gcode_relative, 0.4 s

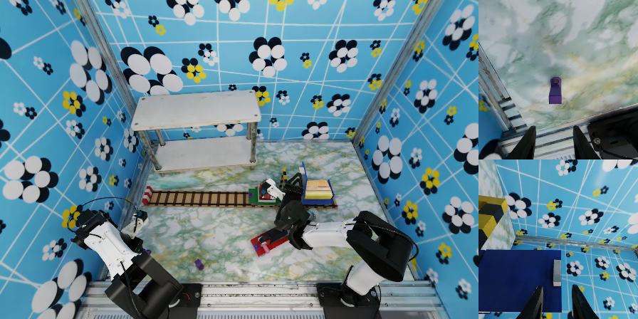R 339 -151 228, 91 -41 6, 0 15 99, 33. L 128 436 109, 13 -4 -99, -34 -94 -1, 40. Camera -115 62 894, 64 1 -77, 0 -100 -1

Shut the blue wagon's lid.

T1 G91 G1 X18.4 Y-7.0 Z0.3 A-0.5 B0.1 C0.9 S32.9
T2 G91 G1 X0.0 Y0.0 Z0.0 A0.0 B0.0 C0.0 S38.6
